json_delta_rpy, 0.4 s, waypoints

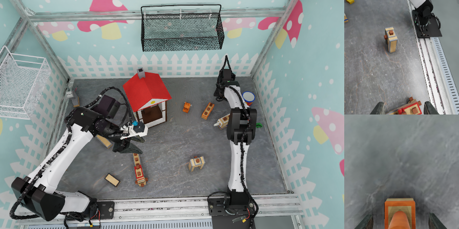R 585 -366 20, 41 -24 -88, -49 -87 0, 62. L 187 71 263, -19 -74 -65, -98 12 15, 43. Camera -105 -27 986, 51 -3 -86, -3 -100 2

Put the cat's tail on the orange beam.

{"right": {"position": {"x": 3.4, "y": -0.7, "z": -0.3}, "rotation": {"roll": -0.8, "pitch": -0.5, "yaw": 0.1}, "grip": 0.68}, "left": {"position": {"x": 0.1, "y": -0.3, "z": 1.1}, "rotation": {"roll": 0.1, "pitch": -0.1, "yaw": 0.7}}}
